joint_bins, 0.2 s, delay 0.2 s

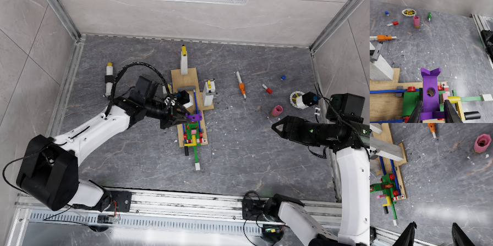R joints -12 68 64 -67 -25 1, 253 -286 198, 37 36 -86, -7 -91 -41, 47. L joints -26 93 58 -17 48 35, 293 19 151, 3 -86 -51, -98 -12 13, 26. Camera 23 20 829, 34 1 -94, 6 -100 1

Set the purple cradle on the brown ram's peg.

128 128 128 128 128 128 130 128 128 125 132 126 128 35
